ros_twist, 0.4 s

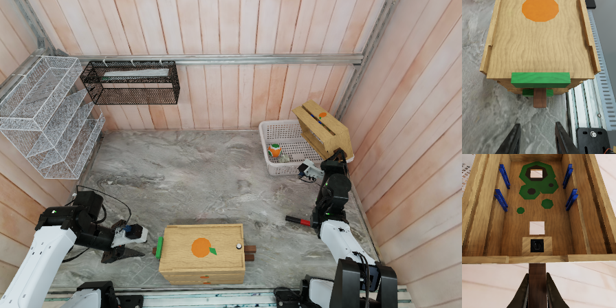R 369 -424 274, 88 -46 9, 13 44 89, 16. L 125 189 166, 0 -71 -71, -100 0 0, 33. Camera -119 -62 882, 63 -1 -77, -2 -100 0

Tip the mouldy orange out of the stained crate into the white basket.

right_twist: {linear: {x: 0.001, y: 0.002, z: -0.001}, angular: {x: -0.01, y: 0.00, z: 0.01}}
right_gripper: {position: 0.000}
left_twist: {linear: {x: 0.000, y: 0.000, z: 0.000}, angular: {x: 0.00, y: 0.00, z: 0.00}}
left_gripper: {position: 0.034}
